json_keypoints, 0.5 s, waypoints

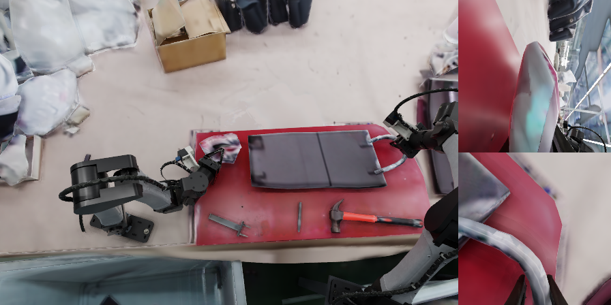R 518 -413 47, 33 22 -92, 85 -50 18, 23. L 297 141 71, 94 -23 -25, 24 -10 97, 30. Camera 1 5 884, 35 13 -93, 29 -96 -2
{"right": {"points": [479.0, -440.3, 157.1, 500.1, -402.6, 43.1, 536.6, -424.1, 50.9]}, "left": {"points": [184.0, 168.1, 101.9, 302.8, 138.4, 95.6, 291.0, 143.4, 47.4]}}

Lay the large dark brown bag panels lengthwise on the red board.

{"right": {"points": [479.0, -441.4, 155.7, 486.6, -395.6, 39.5, 546.3, -430.9, 50.8]}, "left": {"points": [184.4, 172.1, 95.1, 308.0, 147.9, 96.6, 287.1, 157.4, 23.7]}}
